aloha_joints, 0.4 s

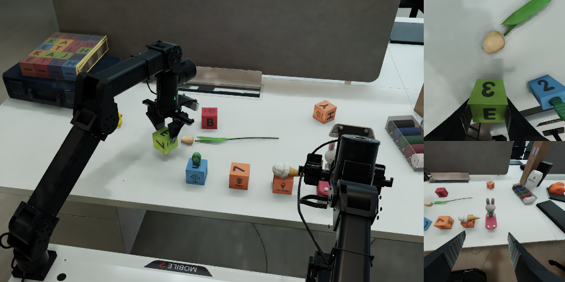R joints -7 17 32 -40 -2 0, 213 -317 196, 88 -6 -47, -7 -100 -1, 74. L joints -25 144 143 -93 -1 5, 425 119 67, -8 4 -100, -48 -88 0, 43. Camera -461 -166 762, 78 14 -61, 17 -98 0
[-0.445, 2.510, 2.492, -1.618, -0.024, 0.089, 0.49, -0.119, 0.304, 0.560, -0.692, -0.026, -0.006, 0.85]

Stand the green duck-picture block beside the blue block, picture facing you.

[-0.393, 2.347, 2.276, -1.543, -0.043, 0.330, 0.32, -0.119, 0.304, 0.560, -0.692, -0.026, -0.006, 0.86]
